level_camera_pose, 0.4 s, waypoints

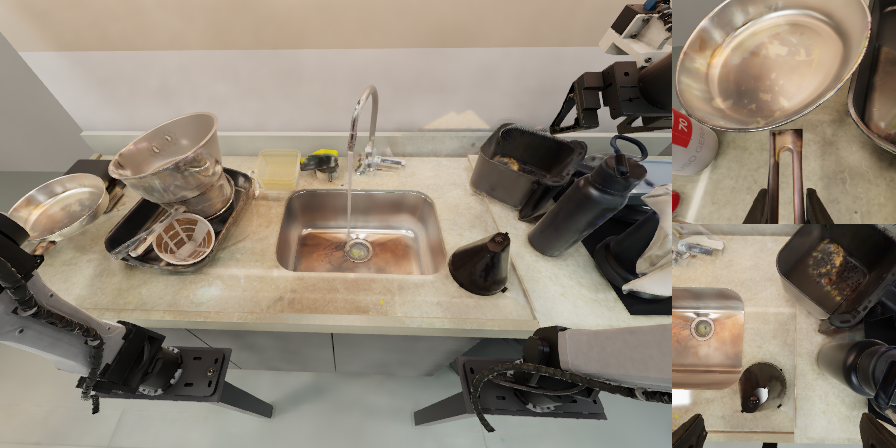R 358 225 349, 0 87 50, 100 0 -1, 93. L -585 431 268, -23 59 77, 97 21 12, 24. Camera 718, -2 78 62, 100 2 0
R589556337500587550600500499093 L354608317477559577597521512024

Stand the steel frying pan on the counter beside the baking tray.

L351609317475556579596525512000
